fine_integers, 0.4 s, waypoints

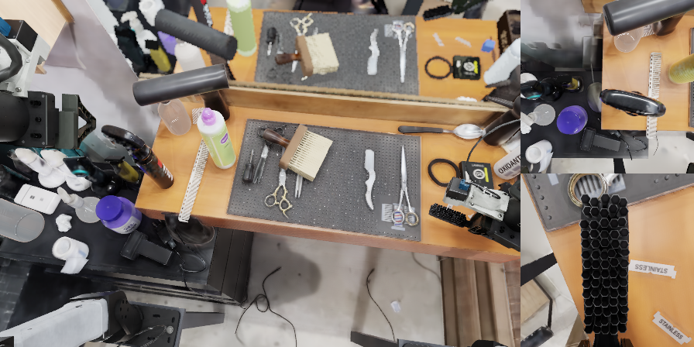R 257 -338 67, 4 22 -97, 94 -34 -4, 20. L 271 355 323, 49 2 -87, 1 -100 -1, 92. Camera 55 5 714, 38 12 -92, 13 -99 -7
25677,-33800,6736,-24327,-17020,-2363,1952,27053,35466,32304,-30262,-162,-7889,9220

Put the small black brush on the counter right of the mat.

25625,-36780,3162,-21838,-19790,-2725,708,27061,35467,32320,-30258,-161,-7900,9220
